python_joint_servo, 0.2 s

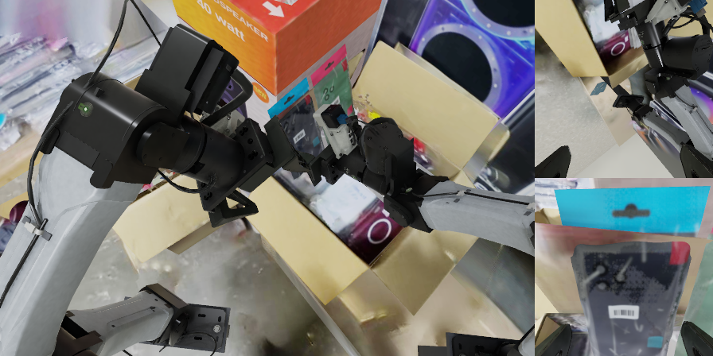R joints 44 110 56 33 -7 -2, 364 74 544, 57 74 -36, 79 -62 -1, 91. L joints -26 74 96 -88 32 -62, 176 125 749, 7 -62 -78, 47 -67 58, 91. Camera -3 101 1200, 39 7 -92, 11 -99 -3
right.servo_j([0.772, 1.928, 0.979, 0.577, -0.127, -0.041])
right.gripper.move(0.091)
left.servo_j([-0.460, 1.296, 1.672, -1.542, 0.556, -1.083])
left.gripper.move(0.091)

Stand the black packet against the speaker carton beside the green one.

right.servo_j([0.752, 1.737, 0.838, 0.519, -0.146, -0.047])
right.gripper.move(0.092)
left.gripper.move(0.092)
